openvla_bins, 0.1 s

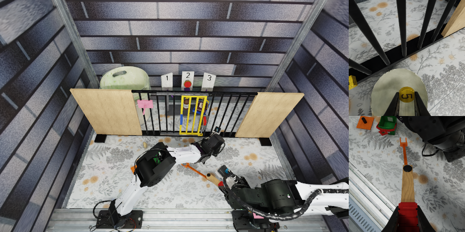R 195 282 674, -40 11 91, 75 -53 39, 23. L 218 155 954, 39 -10 91, 86 40 -32, 20. Camera 886, 1 -64 -77

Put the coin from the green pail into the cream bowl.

128 128 128 128 128 128 0 128 128 128 128 128 128 0
